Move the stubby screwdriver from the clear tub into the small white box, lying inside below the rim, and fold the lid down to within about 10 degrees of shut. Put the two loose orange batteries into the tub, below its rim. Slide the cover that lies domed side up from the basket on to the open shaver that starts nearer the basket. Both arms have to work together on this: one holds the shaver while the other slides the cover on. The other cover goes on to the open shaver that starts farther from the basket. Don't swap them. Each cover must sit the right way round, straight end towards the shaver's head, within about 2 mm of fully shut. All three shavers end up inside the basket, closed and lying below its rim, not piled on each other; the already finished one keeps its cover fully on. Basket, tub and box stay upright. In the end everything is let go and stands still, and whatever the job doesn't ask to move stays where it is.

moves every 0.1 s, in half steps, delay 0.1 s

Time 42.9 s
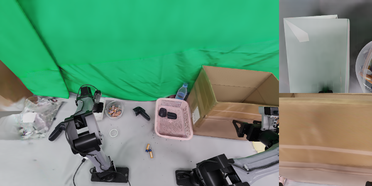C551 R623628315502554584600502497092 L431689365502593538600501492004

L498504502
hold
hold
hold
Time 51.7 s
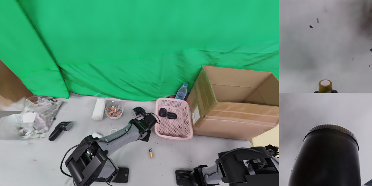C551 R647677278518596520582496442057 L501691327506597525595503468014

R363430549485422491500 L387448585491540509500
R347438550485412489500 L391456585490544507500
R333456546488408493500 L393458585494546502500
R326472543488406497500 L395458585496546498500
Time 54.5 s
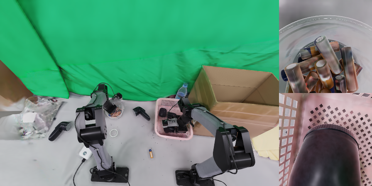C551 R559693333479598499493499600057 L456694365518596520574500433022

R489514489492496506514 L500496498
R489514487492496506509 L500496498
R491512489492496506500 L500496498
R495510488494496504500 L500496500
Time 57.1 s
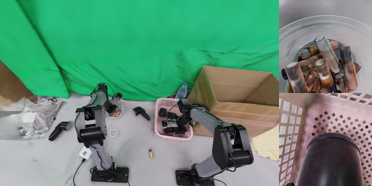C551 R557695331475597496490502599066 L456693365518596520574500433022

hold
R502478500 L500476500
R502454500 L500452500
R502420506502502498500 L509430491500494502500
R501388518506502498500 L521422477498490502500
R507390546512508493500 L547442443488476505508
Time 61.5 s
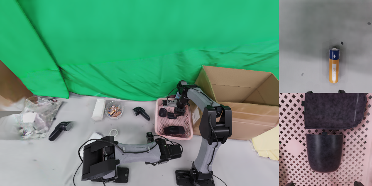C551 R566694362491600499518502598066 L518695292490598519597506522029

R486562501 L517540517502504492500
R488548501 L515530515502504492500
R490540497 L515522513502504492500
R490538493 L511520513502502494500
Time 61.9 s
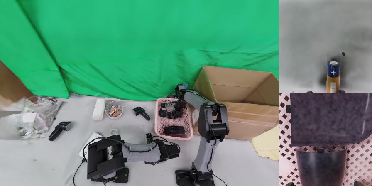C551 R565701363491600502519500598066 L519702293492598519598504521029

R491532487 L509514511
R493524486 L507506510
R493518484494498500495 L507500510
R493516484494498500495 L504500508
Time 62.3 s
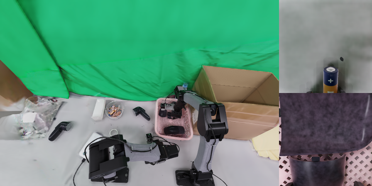C551 R565703364491600502519499598064 L520703294493598519598503521029

R493516482494498500500 L504500508
R493514482 L504500508
R493514484 L504500508
R495514484 L504500508
R495514484494500500495 L504500508500502498495
R495514484494500500495 L504500508500502498495
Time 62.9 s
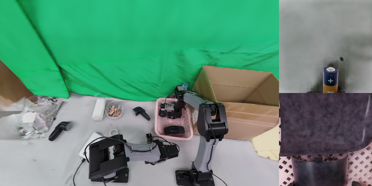C551 R565703363491600502519500598060 L520703294493598519598503521028

R495514486 L504500508500502498494
R495514488 L502500506500502498494
R495514488 L500500502500502500494
R495514488 L500500500500502500494
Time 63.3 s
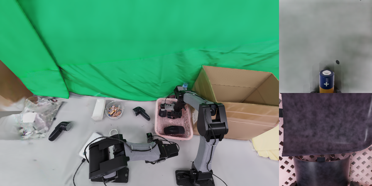C551 R565703363491600502519500598057 L520704295494598520598502520018

R495514488 L500498500500500500494
R495514488 L500498500500500500494
R495514488 L500498500500500500494
R495514488 L500498500500500500495
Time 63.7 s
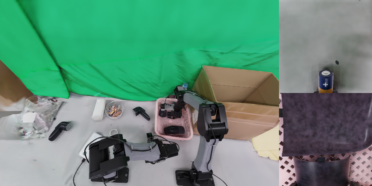C551 R565703363491600502519500598057 L520704295494598520598502520014

R495514488 L498498500500500500495
R495514488496500500495 L500498500500500500507
R495514488496500500495
R495514488
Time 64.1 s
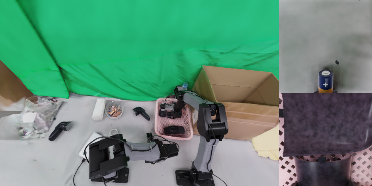C551 R565703363491600502519500598054 L520704295494598520598502520014

R497514488
R497514490
R497514490
R497514490496500500495
R497512490496500500495
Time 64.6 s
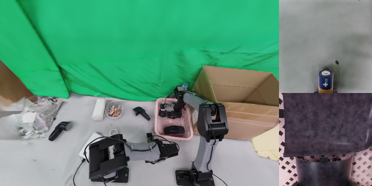C551 R565703363491600502519500598053 L520704295494598520598502520014

R497514490496498500495
R497514490496498500507
R497512490
R495514490
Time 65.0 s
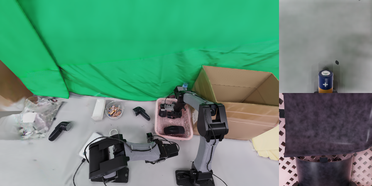C551 R565703363491600502519500598053 L520704295494598520598502520014

R497514490
R497512490
R497514490
R497512490
R497514490
R497514490
R497514490
R497514490
R497514490
R497512490
R497512490
R497512490
R497512490
R497512490
R497514490
R497514490
R497512490
R497496490 L498476502
R497480490 L496452504498502500500
R497458490 L482434527494510500500
R497434490 L467430548490520501500
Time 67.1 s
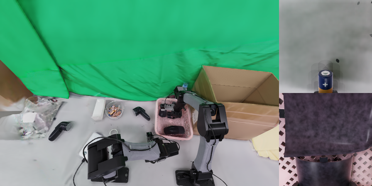C551 R564703362491600501519501598053 L519696299495598520598501519014

R497392490 L440442568484532503500
R500352494500502500500 L428454573480544505500
R502338472506512500500 L425462577478552501500
R504340440510522497500 L429464581480560499500
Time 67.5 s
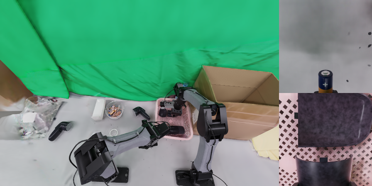C551 R563692363491600500519502598053 L508689312494599514599504511014

R507354387516538495500 L431466584482564493500
R511374355520552493500 L431468586485566489500
R524398332522564497500 L429474589487568487500
R534406342528572500500 L429484591489570485500
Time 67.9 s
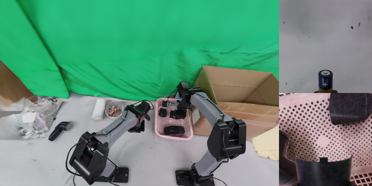C551 R562675343493599510537493593053 L492682330498600510600503491014

R555418348533580508500 L430490595491572481500
R567426354535586514500 L428490599497574476500
R588438360535594522500 L430496599500576472500
R602448367534600528500 L434502594504578468500
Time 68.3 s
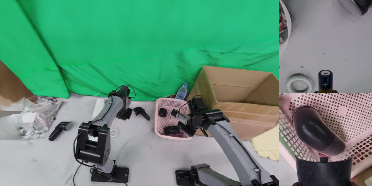C551 R570665319494595531570482569053 L474680347506600506594496466014

R607464389524606529500 L453518577504572468500
R594478406512602529500 L470530562506566468500
R585500425502594530500 L496550536504550474500
R584516433498586530500 L513564523505536478500
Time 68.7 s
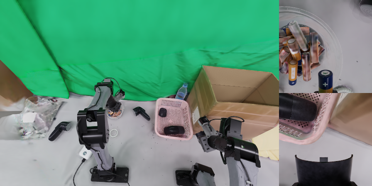C551 R591662303507592539599488510053 L462683358517598503581488442014

R573524443497566524500 L521566515505522482500
R563528456497548518500 L523570515505514484500
R543522475499526512500 L521556517505508486500
R533510484502516504500 L519540519505504488500
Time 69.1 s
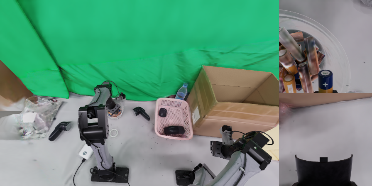C551 R604669293507596529595502470053 L463690357520598500575485435014

R522492499506504496500 L519526519505502488500
R516484505509500489500 L519522515505502488500
R510480507509498489500 L519522513503502488514
R508480507509498489500 L519522511503502488508
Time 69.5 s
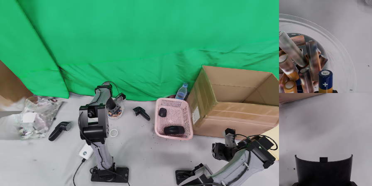C551 R605671292505596527594504467053 L463691359521598502574486435019

R508480507509498489500 L516520507501502490500
R508480507509498489500 L512514505502500492500
R508482505509498491500 L508506503
R506484506507498492500 L504500502
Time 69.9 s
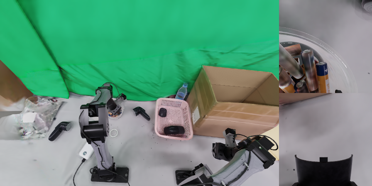C551 R606670292506595529595504468053 L465694360525597503573483434022

R506486504506498494500
R504488504
R504490504
R504492502
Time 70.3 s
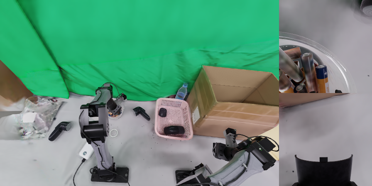C551 R606669292508595531595503469053 L465694360526597503573483434022

R504494502
hold
hold
hold
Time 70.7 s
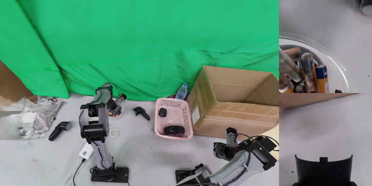C551 R606668293508595531595502469053 L465694360526597503573483434022

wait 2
L498476500
L498454500
L506428500500502502500
L510406503504504504500
L530414500508510507540
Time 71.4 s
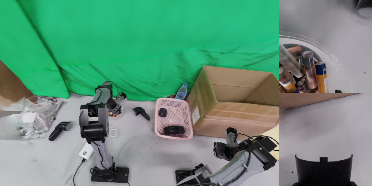C551 R606668293509595531595502469053 L465689361526597503573483434022

L548428493511514509540
L580444491515520515534
L598450498521524517514
L598460502525522518507
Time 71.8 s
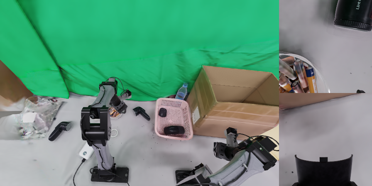C551 R606668293509595531595502469053 L477681360523597506565489425074

L589468509529518518500
L561478514527510516500
L539482522525506512500
L515480523521500509500
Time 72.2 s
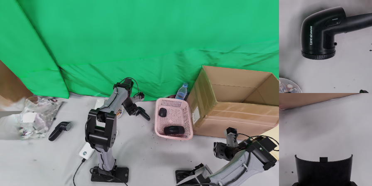C551 R606668293509595531595502469053 L491680359517598510555499417075

L503478522518496507500
L499478518514496505500
L501478514514496503500
L501478514512498503500
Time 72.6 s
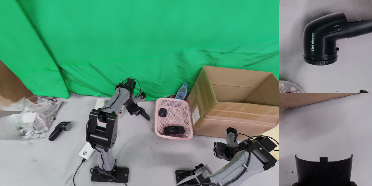C551 R606668293509595531595502469053 L491680360516598512556501417075

L503478514512498503500
L503480512512498501500
L503484510510498501500
L500490508
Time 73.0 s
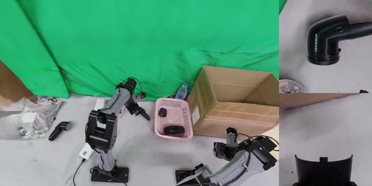C551 R606668293509595531595502469053 L492678361515597517556506418075

hold
hold
hold
hold
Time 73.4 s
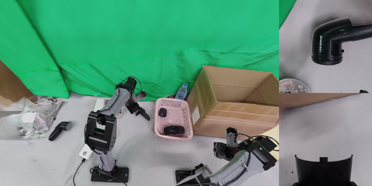C551 R606668293509595531595502469053 L491677362514597519557508418075

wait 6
L506528504
L512552507502500498500
L517572511
L517580517
L518576527504498498500
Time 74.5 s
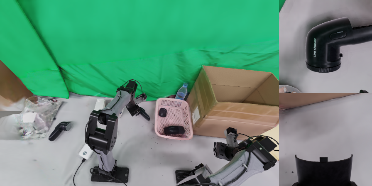C551 R606668293509595531595502469053 L493685361514597519556507418075

L516574529
L514566525
L513558523
L509540517
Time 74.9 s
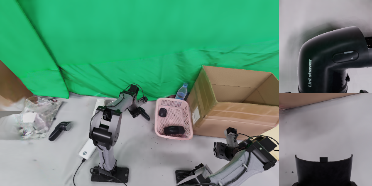C551 R606668293509595531595502469053 L495696364515597520557508418075

L505526512
L500516508
L498516502
L498516500
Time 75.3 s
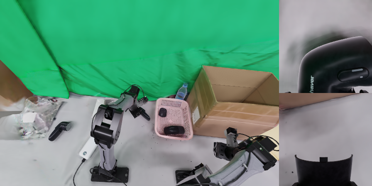C551 R606668293509595531595502469053 L496696366516596522557509418075

L496516498
L498516498496500502493
L498510498498500502493
L498506498500500502486
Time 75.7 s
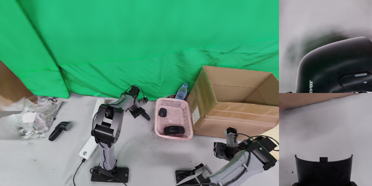C551 R606668293509595531595502469053 L496698365515597520557509418066

L498502500500500500486
L500498500500500500486
L500498500500500500486
L500498500500500500493
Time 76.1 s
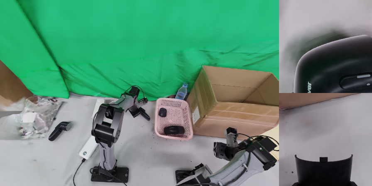C551 R606668293509595531595502469053 L496699365514597520557509418059

L500498500500500500493
L500498500500500500493
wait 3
R478492507502494500500 L500476500
R457482515504490502500 L500454500
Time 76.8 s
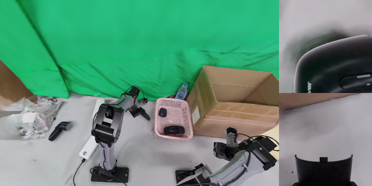C551 R606668293508595531595502469053 L496699365514597520557509418059

R421468525506480506500 L502424502
R395456527509474511500 L502396506
R375456524507470520500 L506376504509502489490
R369460516503470524500 L506368496515502483490
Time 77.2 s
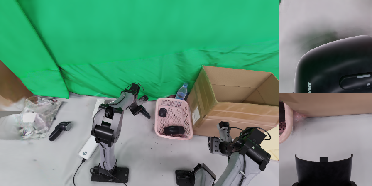C551 R594660300504591541599501488053 L496691367514597520557509418059

R367464514498470528500 L511384485526506464490
R373466514492472527500 L523402485537510446490
R375464524482476525500 L527426484548514431490
R376464538471478522500 L538438496555518422490
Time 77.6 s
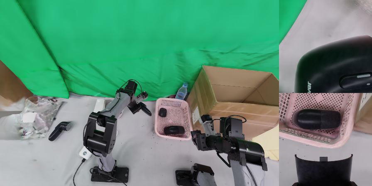C551 R567651306477590538596516521053 L496681360533589531559506419059

R375468552471484516500 L549430511565522422490
R373470558475486510500 L554412523571526421490
R369468560486490507500 L552396523575528423490
R368464566494492504500 L547386519576528425490
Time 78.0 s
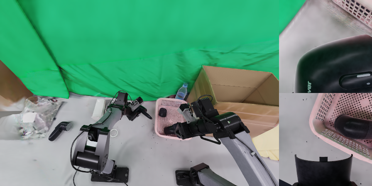C551 R547647313468593520592524532053 L499682358558570543557504418059

R377466560500494504500 L543384509574528433490
R387474557502496502500 L538382502572530439490
R417486543504498500500 L532378494571532446490
R438492534 L525380486569532450490
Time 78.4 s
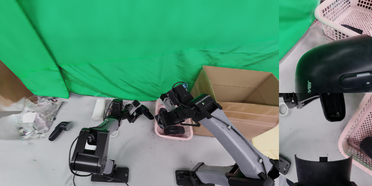C551 R526641322465592518589526538053 L504676357578536551551509415059

R469498520 L519390479565532456490
R487500513 L514406469560534460490
R497504508 L510414467554530469490
R497506508 L508416467550528473490
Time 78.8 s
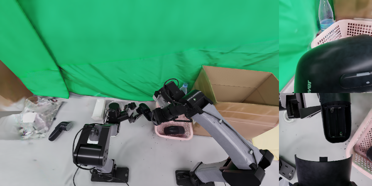C551 R524640323465592519589526537053 L506669355588512546544516412059

R497506508 L506426472543520481490
R494504506 L501442480533514490490
R496504504 L499454484526510494490
R498500504 L495466488518506497490
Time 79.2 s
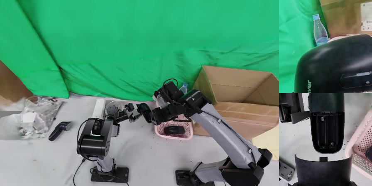C551 R523641324466592520590525537053 L507664353591502542540523411059

R500500502 L496474492514504499490
L494478494512502499490
L496482494510502499490
L498484496508502500490
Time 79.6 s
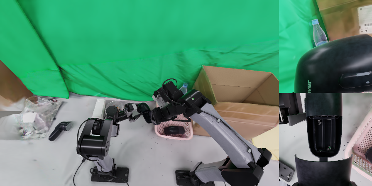C551 R523641324466592520590525537053 L507662352591500541539526412059

L500488496506502500490
L500492498
L500494500
L498496500
